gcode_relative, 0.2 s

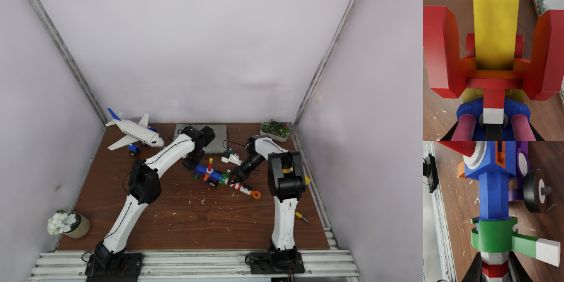R 315 -149 73, -31 67 -67, 70 -31 -64, 28. L 401 32 77, 16 16 -97, 89 -46 7, 52. Camera -120 -53 896, 63 -1 -78, -1 -100 1

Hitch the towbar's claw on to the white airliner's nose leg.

T1 G91 G1 X-0.7 Y0.3 Z0.3 A0.1 B0.2 C0.3 S13.9
T2 G91 G1 X-0.2 Y-0.3 Z0.4 A0.1 B0.0 C-0.1 S41.4
